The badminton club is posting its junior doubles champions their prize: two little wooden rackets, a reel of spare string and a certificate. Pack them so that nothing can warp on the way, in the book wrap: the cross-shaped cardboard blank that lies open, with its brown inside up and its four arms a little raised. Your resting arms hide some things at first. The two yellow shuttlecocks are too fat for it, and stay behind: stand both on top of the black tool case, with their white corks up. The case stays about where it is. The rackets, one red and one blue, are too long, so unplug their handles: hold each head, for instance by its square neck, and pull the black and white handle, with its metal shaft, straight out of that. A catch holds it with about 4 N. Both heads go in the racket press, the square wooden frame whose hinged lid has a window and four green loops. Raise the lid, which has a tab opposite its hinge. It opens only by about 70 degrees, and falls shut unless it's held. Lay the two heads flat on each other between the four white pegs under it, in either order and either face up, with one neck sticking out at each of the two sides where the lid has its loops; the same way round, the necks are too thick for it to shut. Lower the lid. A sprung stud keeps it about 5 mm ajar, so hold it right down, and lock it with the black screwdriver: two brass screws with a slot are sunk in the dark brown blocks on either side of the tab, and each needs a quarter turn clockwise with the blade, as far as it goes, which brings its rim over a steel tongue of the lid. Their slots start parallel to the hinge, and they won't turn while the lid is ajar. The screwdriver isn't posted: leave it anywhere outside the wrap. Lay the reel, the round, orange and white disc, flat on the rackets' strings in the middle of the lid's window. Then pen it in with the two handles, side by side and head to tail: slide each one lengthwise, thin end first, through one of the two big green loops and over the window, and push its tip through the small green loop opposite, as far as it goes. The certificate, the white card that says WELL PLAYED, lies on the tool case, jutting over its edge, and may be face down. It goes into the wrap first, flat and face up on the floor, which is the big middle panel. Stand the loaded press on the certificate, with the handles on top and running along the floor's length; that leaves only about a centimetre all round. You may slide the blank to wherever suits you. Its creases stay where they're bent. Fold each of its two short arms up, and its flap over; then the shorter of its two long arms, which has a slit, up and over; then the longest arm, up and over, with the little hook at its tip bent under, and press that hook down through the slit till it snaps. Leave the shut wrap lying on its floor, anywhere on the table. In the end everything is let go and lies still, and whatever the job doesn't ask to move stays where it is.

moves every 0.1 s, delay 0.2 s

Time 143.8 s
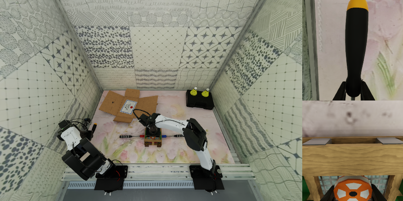C550 R507706331499600499600501497048 L395693325503595532600497499020

R501500501500500499515 L512492515511506507490
R501497501500500499511 L534485524520513508490
R500494501 L553479532527519508490
R500480501 L566474537532524507490
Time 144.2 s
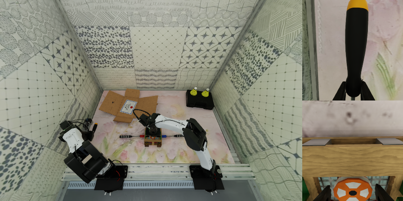C550 R507706331500600499600500497061 L399691327499592539600503494020

R499466501 L570471541535525505490
R499456501 L570467543537526502490
R502452499 L571465543538527500490
R505459498500499500500 L573463540537528496490
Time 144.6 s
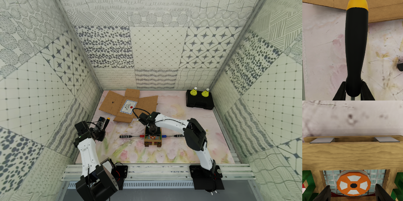C550 R506700332499600499600501497061 L422686336508575565593517469020

R508466498500498501500 L575462537536529494490
R509453505505494508491 L576461535535530492490
R507432514510489515491 L576459533535531492490
R507406521516484523495 L576446536538532491490
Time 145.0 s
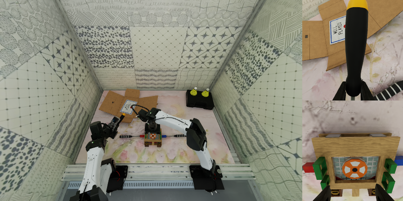C550 R507693332500600498600500498057 L447681345536552577580526446020

R507393523520480526500 L576433539541533490490
R507390521523478525500 L577425540544535489490
R508394519525476523500 L579417539547536488490
R510408514524476518500 L579438530538536487490
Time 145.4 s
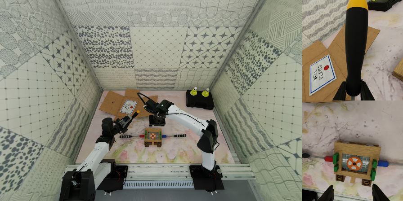C550 R510666342478596515597521512053 L472676354566530569560534427020

R513419511524476514500 L577471516524537488490
R511441506519479509500 L562487495513529492490
R508457502515482506500 L549486484507521494490
R503471497510486504500 L532470483508512495490
